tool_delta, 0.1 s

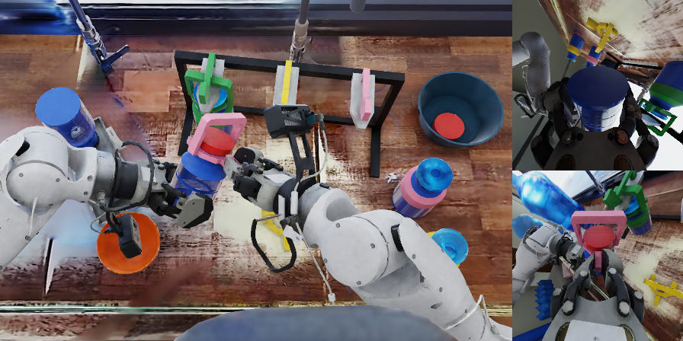R -36 653 282, -70 39 60, 68 64 37, 10. L -89 739 269, 87 50 2, -28 45 85, 85. Camera 893, 0 92 38, 100 0 0

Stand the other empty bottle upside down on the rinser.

R500500500500500500490 L500500500501500500491
